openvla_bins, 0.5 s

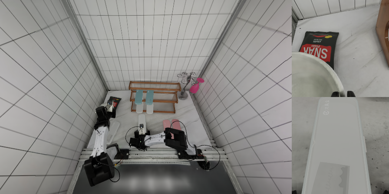R -32 320 861, -2 -25 97, 100 -6 0, 90. L -297 108 816, 3 -34 94, 99 16 3, 9. Camera 889, 0 -65 -76

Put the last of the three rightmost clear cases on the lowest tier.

127 137 137 128 127 128 251 172 97 103 128 145 144 0
